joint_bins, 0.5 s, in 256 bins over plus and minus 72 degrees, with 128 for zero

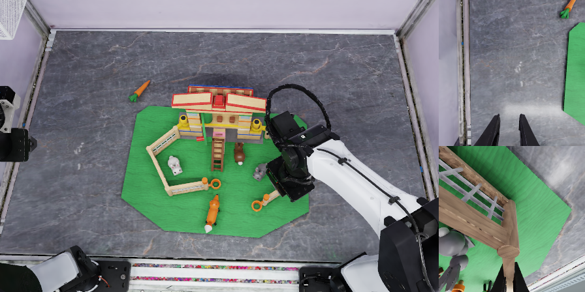R joints 29 91 60 -61 -8 85, 212 -158 61, -9 11 -99, -83 -55 2, 8. L joints 30 75 73 -66 12 28, 266 415 196, 41 -1 -91, 1 -100 1, 22. Camera -1 -28 863, 38 3 -93, 3 -100 -2

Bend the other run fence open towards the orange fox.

134 124 124 133 129 151 0 128 128 128 128 128 128 62
